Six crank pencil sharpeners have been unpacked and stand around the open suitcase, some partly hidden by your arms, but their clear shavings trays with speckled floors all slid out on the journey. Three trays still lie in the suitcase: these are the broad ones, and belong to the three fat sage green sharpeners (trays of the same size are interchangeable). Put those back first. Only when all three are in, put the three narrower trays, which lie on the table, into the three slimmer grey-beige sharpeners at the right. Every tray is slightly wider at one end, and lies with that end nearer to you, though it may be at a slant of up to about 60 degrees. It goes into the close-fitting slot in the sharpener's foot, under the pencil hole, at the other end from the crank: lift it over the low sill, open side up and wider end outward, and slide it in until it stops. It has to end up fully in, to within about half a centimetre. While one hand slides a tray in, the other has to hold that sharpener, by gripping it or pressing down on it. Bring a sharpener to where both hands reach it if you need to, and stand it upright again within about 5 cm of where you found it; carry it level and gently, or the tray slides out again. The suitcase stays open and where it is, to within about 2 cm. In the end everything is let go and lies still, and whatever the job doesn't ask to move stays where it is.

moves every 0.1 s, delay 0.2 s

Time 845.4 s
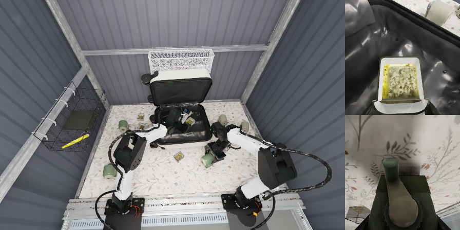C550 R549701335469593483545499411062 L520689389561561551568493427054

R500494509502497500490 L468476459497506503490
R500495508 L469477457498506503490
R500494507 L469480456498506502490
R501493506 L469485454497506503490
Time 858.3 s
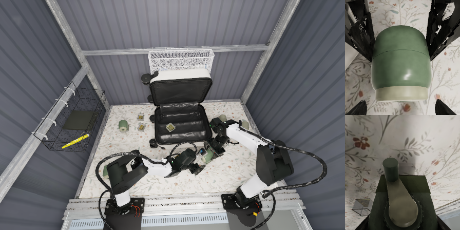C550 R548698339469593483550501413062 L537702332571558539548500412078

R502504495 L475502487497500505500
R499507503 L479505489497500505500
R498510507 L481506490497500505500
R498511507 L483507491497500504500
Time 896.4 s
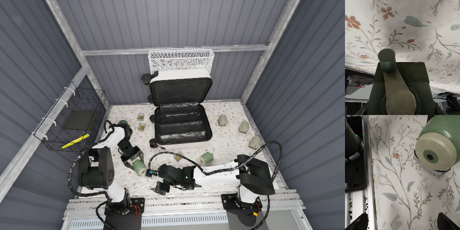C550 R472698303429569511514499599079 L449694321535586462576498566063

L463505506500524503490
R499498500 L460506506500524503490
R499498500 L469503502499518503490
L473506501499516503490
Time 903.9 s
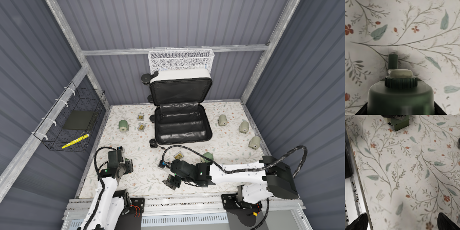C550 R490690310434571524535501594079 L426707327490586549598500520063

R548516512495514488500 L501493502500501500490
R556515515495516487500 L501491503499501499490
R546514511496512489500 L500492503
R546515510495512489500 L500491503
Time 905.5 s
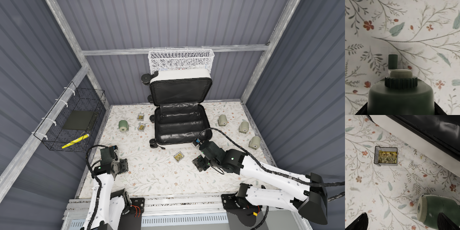C550 R534684330464582544578501562079 L420702324488590543597501525063

R540511500490508492500 L495512493501506499490
R547507505490511493500 L491513492501505499490
R535506501492507493500 L495510495502505499490
R533505499491505494500 L495507498503507499490
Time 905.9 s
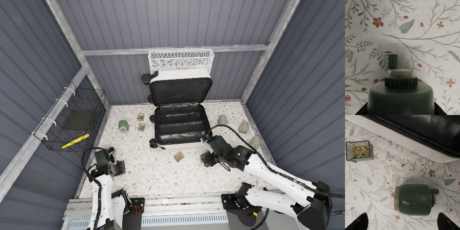C550 R546685334474586544587501550079 L416703321488590543597501525063

R535505500490506495500 L493506499504507499490
R544505504490510495500 L489506498504506500490
R531506500491506496500 L494505501504506500490
R529507498490504496500 L495505502504507499490
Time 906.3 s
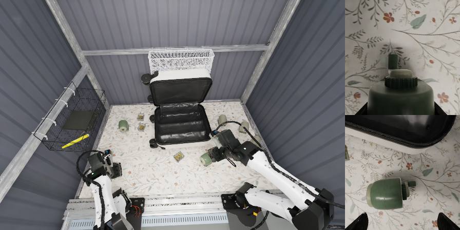C550 R558683339482588544592500538079 L412704319487589544597501526063

R532507500488506496500 L493505503505507499490
R540506504488509497500 L488504502505505499490
R529508499489505497500 L493502504505506500490
R527509498489505498500 L496503506505507500490
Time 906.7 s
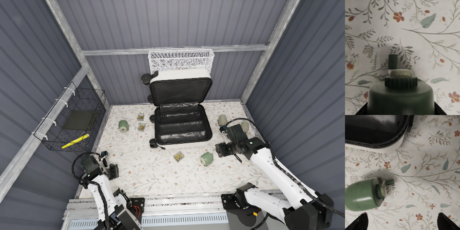C550 R567682342488589543596499529079 L408704318487589545597501525063

R529508499488506499500 L497503508506506500490
R538507504487509499500 L495505508506505500490
R527508500489506500500 L497504507506504500490
R525509498489505501500 L500505506505504499490
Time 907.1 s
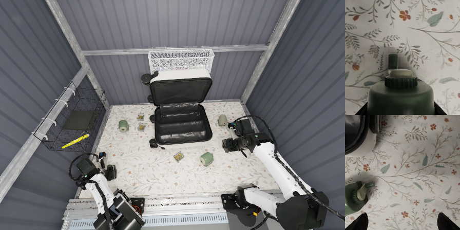C550 R578682346494592540599499517079 L405705317488589545597501523063

R528509498488506501500 L503507505504504499490
R536507503487510501500 L504508505504504498490
R525508500489506501500 L505508504503503498490
R524509499489506502500 L505506504503503498490
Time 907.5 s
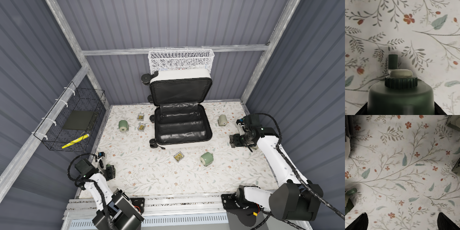C550 R591681351501593536600498503079 L403706318488588547597502522063

R527510498488507503500 L505505504503503498490
R536509503487511503500 L505505503503503498490
R525511499488507504500 L506505503503503498490
R523511498488507504500 L505504503503502498490
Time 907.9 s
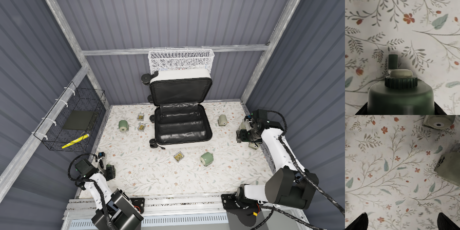C550 R602680355505595531600498491079 L403706318488588547598502522063

R526511497488508504500 L504503501
R534511501488511505500 L503503500
R523512497488508505500 L502502498
R522514496488508505500 L502503498
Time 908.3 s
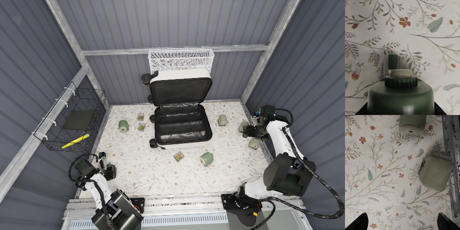C550 R611680359507596527598498482079 L404707319490586550598500520063

R522514496488509506500 L502503498
R525514498488510506500 L502503498
R524515495488511506500 L502502498
R511514491489507506500 L502502498
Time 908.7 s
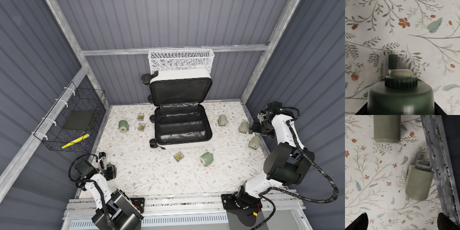C550 R623680364508597523596499470079 L404707319490586551598500520063

R506515489489505505500 L502502498
R505517489489505505500 L502502498
R507518490489505505500 L502502498
R507518490490505506500 L502502498
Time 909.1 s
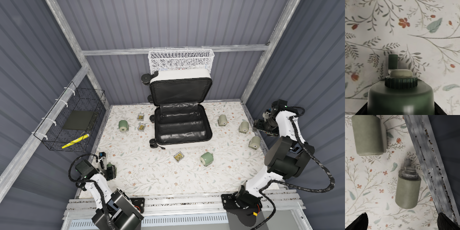C550 R629681367508598520593500463079 L404707319490586551598500520063

R505517489490504505500 L501502498
R503516489490504505500 L501502498
R502516490490504505500 L501502498
R503517490490504505500 L501502498
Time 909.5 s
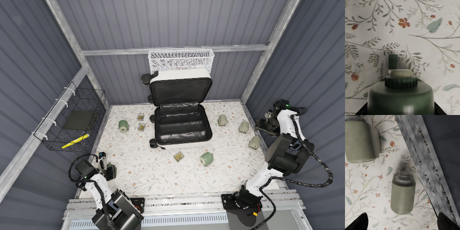C550 R632682368508598518591500460079 L404707319490586551598500520063

R502516488491503505500 L501502498
R499515486491502505500 L501502498
R496514486491501505500 L501501498
R495513487491501505500 L501501498
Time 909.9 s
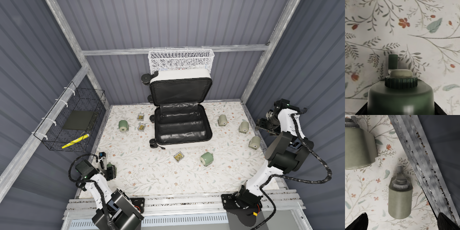C550 R634683369508598517590500457079 L404707319490586551598500520063

R495513487491501505500 L501501498
R495514487492501505500 L501501498
R495513488492501504500 L501501498
R496508491495501503500 L501501499
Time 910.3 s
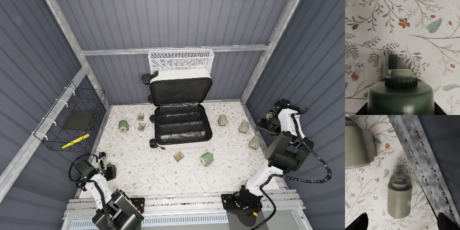C550 R634684368507599515590500457079 L404707319490586551598500520063

R497505493496500502500 L501501499
R498503496 L501501499
R499503498
R500502499
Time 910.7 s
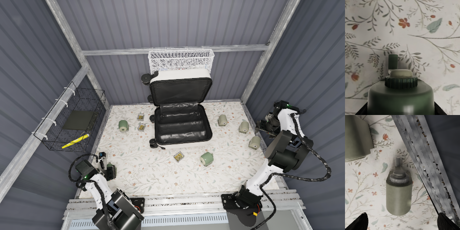C550 R634686366505599510590500456079 L404707319490586551598500520063

hold
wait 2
L500500499499500500524
L500500499499500500524
L498499501501500501516
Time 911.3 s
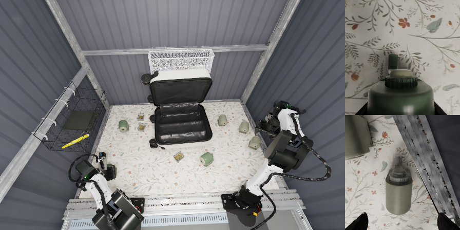C550 R633686365504599509590500456079 L404707319490586550598500520066

L493493507504500504500
L492482508507500504500
L493473507509500504500
L492462511516500505500
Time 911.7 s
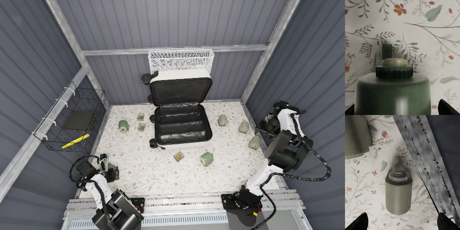C550 R633686365504599509590500456079 L406709317493588547598497520085

L493453517522501506500
L495454524526503506500
L498458528528504505500
L500461533529505505500
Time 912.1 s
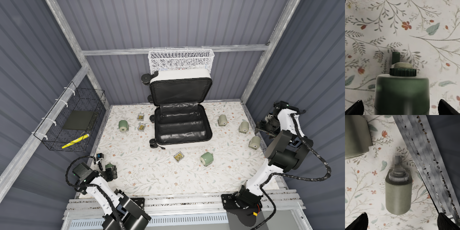C550 R633686365504600509590500456079 L404703317488583554597499524085

L500464535530505505500
L504468537530506505500
L506466539531507505500
L511465542531509506500
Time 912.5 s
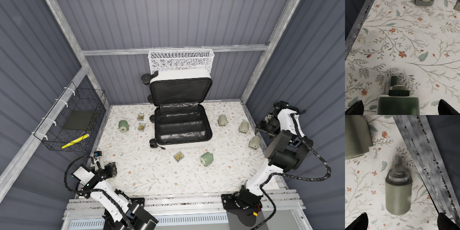C550 R633686365504599509590500456079 L404695324485566573598498522085

L514463544532510506500
L521463542530511506500
L525461540529512506500
L520461533525510506500
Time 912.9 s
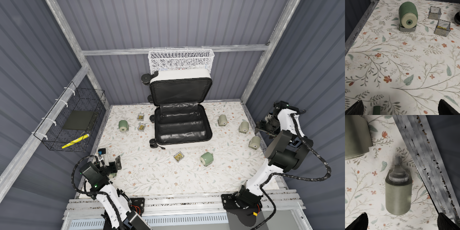C550 R633686365504599509590500456079 L410693335492549587599495512085

L522465528521509505500
L526469524517509504500
L533473522515511504500
L535477517513511503500
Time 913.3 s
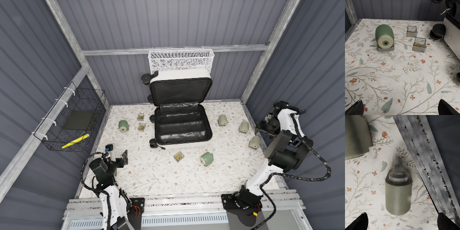C550 R633686365504599509590500456079 L420689343505534594600494497085

L535480514510510503500
L536481511509510503500
L537483508507510503500
L537485506506510502500
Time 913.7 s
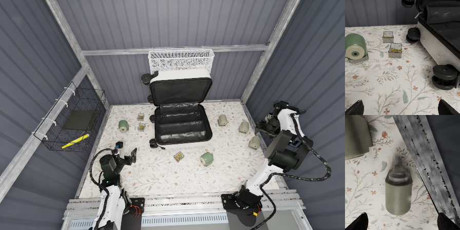C550 R633686365504599509590500456079 L434689347520531593598495480085

L537486505505509502500
L537486503504509502500
L537485502505509502500
L537484502505509501500
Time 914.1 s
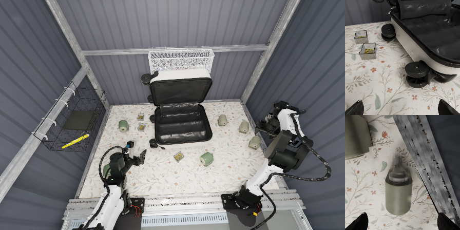C550 R633687365504599509590500456079 L449691347534535587594496465085

L537484501504509501500
L538483501505509500500
L539479502506509499500
L539481501507509498500
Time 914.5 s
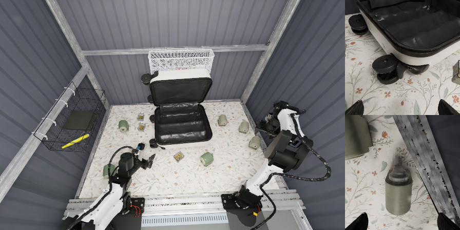C550 R633687365504599509590500456079 L462695343545541579588496452085

L540480501508509497500
L541478502509509496500
L541480501510510495500
L540479503511509493500
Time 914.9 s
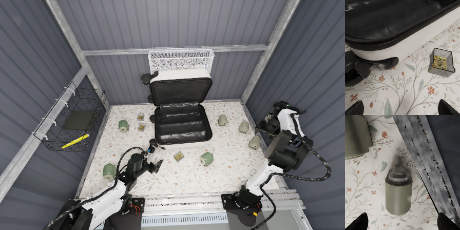C550 R633687365504599509590500456079 L473700338553548570581496441085

L537477504512508491500
L533476505512506490500
L524471509512503490500
L520475510512502490500
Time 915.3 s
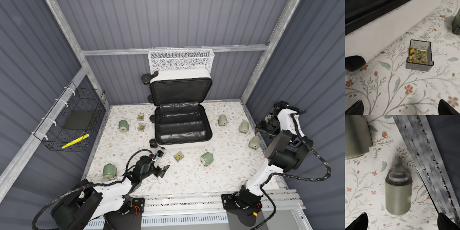C550 R633687365504599509590500456079 L485706333561552560572497430085

L517478509511502490500
L517483507510503491500
L516483505510503491500
L516481505510503490500
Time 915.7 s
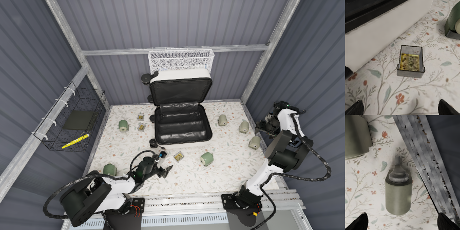C550 R633687365504599509590500456079 L489706333564549560569498428085

L515481505509503490500
L515480506509503491500
L515480505509503491500
L513480505509502491500
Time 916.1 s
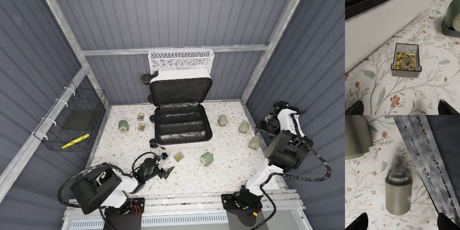C550 R633687365504599509590500456079 L491708333566547559567498426085

L511480505508501492500
L509478506508501492500
L508478506507501492500
L508480506507501493500
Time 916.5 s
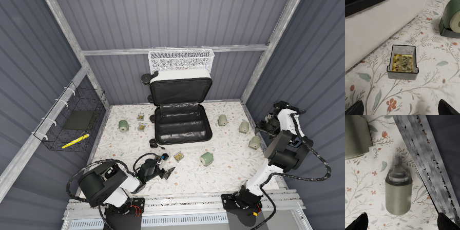C550 R633687365504599509590500456079 L492709333567545558566498425085

L507481505506500494500
L506483504505500494500
L505487504504500496500
L504489503503500496500
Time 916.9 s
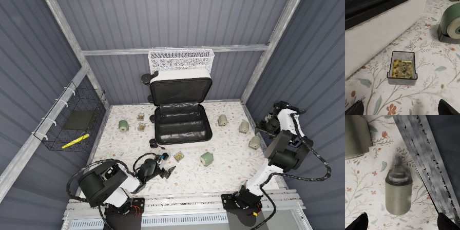C550 R633687365504599509590500456079 L493707333569542559566498425085

L503492502502500498500
L502495502
L501497501
hold
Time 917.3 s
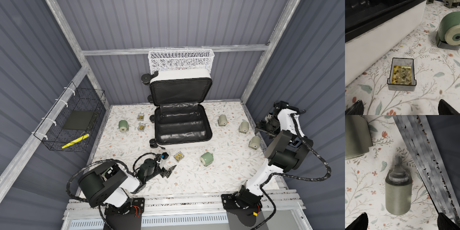C550 R633687365504599509590500456079 L494704334570538560566498425085

hold
hold
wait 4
R497512500500501500495 L505508504500502500493
R495524501500502500495 L509515507500505500493
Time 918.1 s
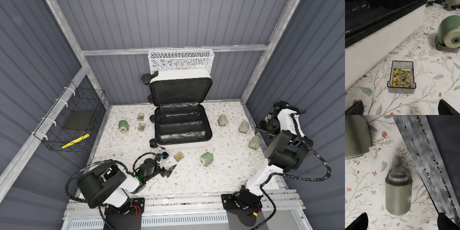C550 R633687365504599509590500456079 L494703334570537561566498425085

R495530501 L512519510500505500487
R498525505503503499500 L513511509503505498491
R500519509504503498500 L513501509506504496495
R501510510504502498500 L509496507506503496500
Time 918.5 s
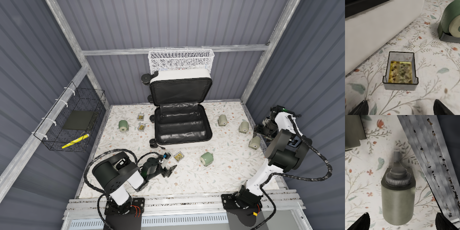C550 R632694363502600506589500455075 L496710335570542557564497423075

R501508510504501498500 L507497505505502497500
R500509509503501499500 L505499504504502498500
R499511506 L504503503503501499500
R498511506 L504505502
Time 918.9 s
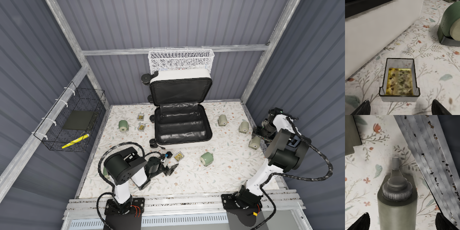C550 R633699364504600509589500454075 L499711338572539557563498422070

R498511505 L504504502
R498512505 L503504503
R498512505 L503504503
R498510505 L501503502
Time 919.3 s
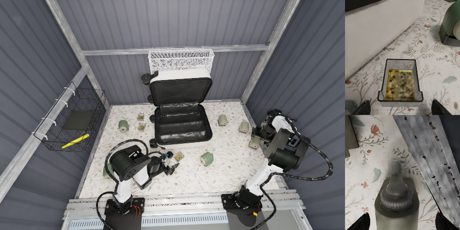C550 R633702365504599509589500453075 L500713339573538557562498422070

R498507504 L500502501
R498504504
R497503503 L499502499
R497503503 L499502499
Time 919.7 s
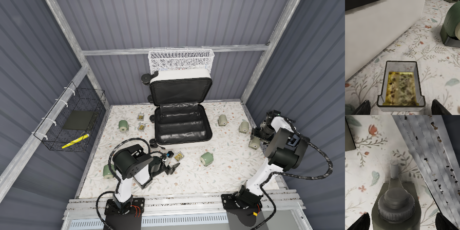C550 R633704365505599510589500453075 L501714340573538557562498422070

R497503502 L499503499
R497502502 L499502499
R497502502 L499501499
R498501501
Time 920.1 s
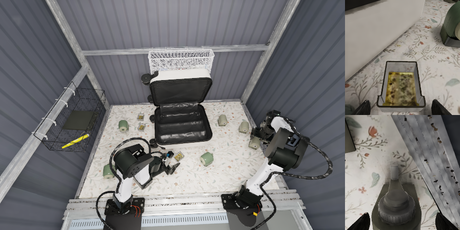C550 R633704365505599510588500453075 L501714340573537557562498422070

L499501499
L499502499
L498502498
L499502498
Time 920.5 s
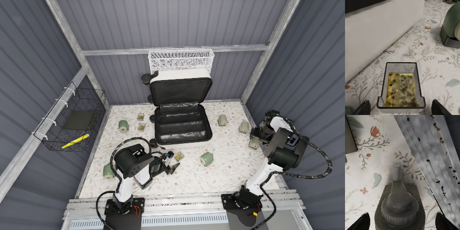C550 R632704366505599510588501453075 L501713340573536558562499422070

L499502499
L499502499
L499502499
hold
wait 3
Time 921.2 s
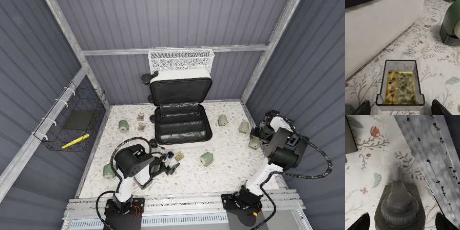C550 R632704366505599510588501453075 L501714340573537557562499422070

R499500500500500500493 L499500500499500500493
R498500501500500500493 L499499501499500500493
R498500501500500500486 L499499501500500500486
R499499501500500500486 L500500500500500500486
R497490499500501500486 L500494499500501500486
R496481496500502500486 L500488499500501500486
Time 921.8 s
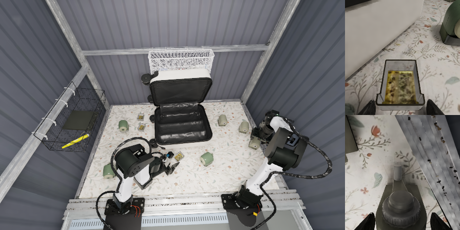C550 R632705366504599510588501453060 L501714340573537557562499422056

R487474487500506500486 L502479493500502500486
R479467480501510499486 L505473487500503500486
R475463477502511498493 L505477483498504501493
R472466472502514498493 L507487477496505503493
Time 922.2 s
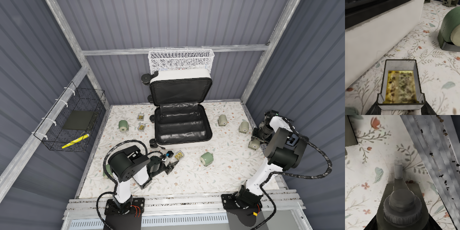C550 R630703364503600507587501451048 L502709339574535557561499421046

R472474470502516499493 L507496473495505504493
R472482468501517499490 L508501471495505505490
R472485467501517499490 L509502471495505504490
R472485469502518498490 L511501472496504503490
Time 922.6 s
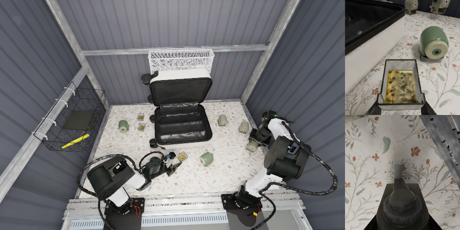C550 R620696355505600507581501441048 L506700332579532552555500416046

R473486470502518498490 L512500474497504503490
R473488469502519498490 L514500475497504502490
R473490468502519499490 L516499477498504501490
R474491468501519499490 L518497479498504500490
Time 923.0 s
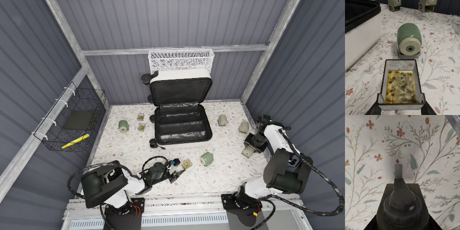C550 R610694345506600506571500430048 L511700321583536544547500412046

R473492468501519499490 L523495481499504500490
R472493468501520499490 L527494483499504499490
R473495467500519499490 L529495484500504499490
R473495467500520498490 L530497486499504499490
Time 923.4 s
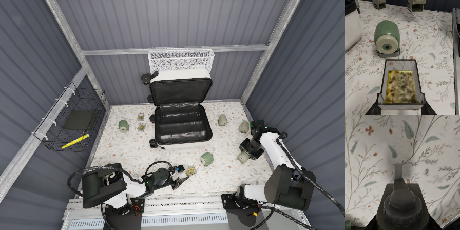C550 R601693337507600506561501421048 L515701313585537538541499409046

R473495467500520498490 L532496488500504498490
R474496467500520498490 L533493490500504497490
R475496467500521499490 L535492492500504497490
R478497469499521498490 L535491495500504496490
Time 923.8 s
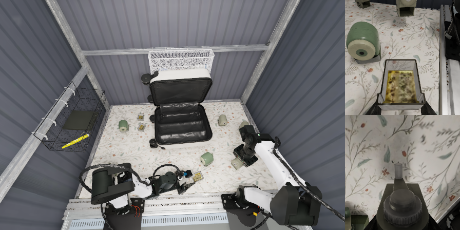C550 R589692327508600506549501413048 L525702307587539530533500406046

R481498472499519498490 L533491497500503496490
R486498476499518498490 L528493497500503497490
R495498483500514498490 L519492497500502497490
R496497487500512498490 L517492499500502497490
